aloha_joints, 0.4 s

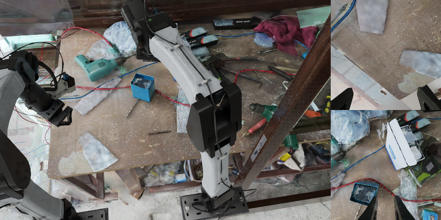R joints 22 111 113 -65 22 30, 452 -108 223, 53 -19 -83, -26 -96 6, 26. L joints 6 100 84 -71 5 46, 328 242 123, 6 -8 -100, -65 -76 2, 92. Camera -72 -53 774, 49 -7 -87, -15 -99 0
[0.103, 1.741, 1.465, -1.244, 0.080, 0.804, 1.00, 0.377, 1.932, 1.966, -1.129, 0.384, 0.530, 0.28]

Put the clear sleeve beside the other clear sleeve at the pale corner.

[-0.007, 1.982, 1.694, -1.215, 0.076, 0.714, 1.00, 0.280, 1.816, 1.878, -1.274, 0.329, 0.686, 0.57]
